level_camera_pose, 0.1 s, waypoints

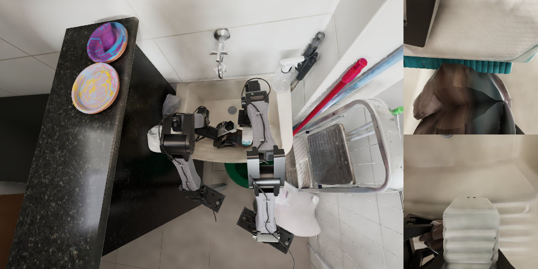R 12 849 239, -15 99 -7, 98 14 -13, 38. L -62 904 185, 81 55 -21, -3 -32 -95, 57. Camera 876, -23 95 23, 97 23 0
R503712310485599493598514487038 L485726296581555479497468405057

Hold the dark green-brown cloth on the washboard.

R500707291480598493598520490000 L485726296581555478496468405017
